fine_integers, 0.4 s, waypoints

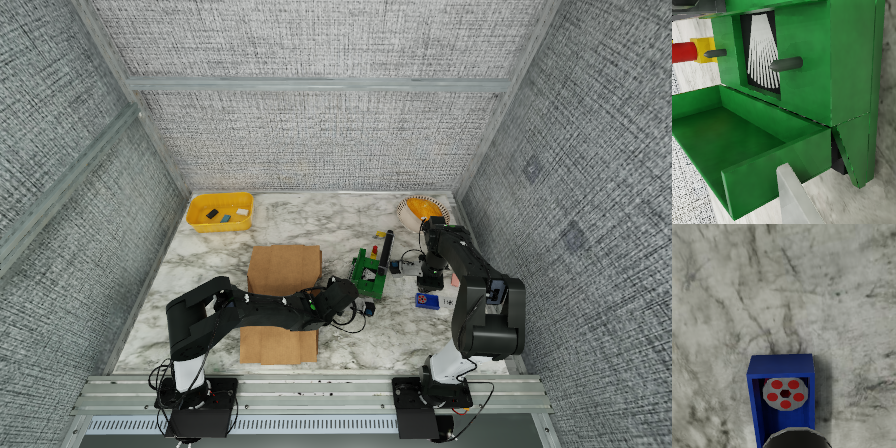R 269 -323 92, -2 -1 -100, 98 -19 -2, 27. L 282 -83 74, 74 -33 -59, -54 24 -81, 0. Camera -125 -52 873, 63 -1 -78, 0 -100 0
26904,-32276,9165,-24146,-19932,353,2697,28160,-8316,7449,-13183,20394,-10318,0

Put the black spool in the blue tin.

26563,-35698,7331,-24017,-20680,-242,1674,28155,-8335,7421,-13179,20413,-10325,0
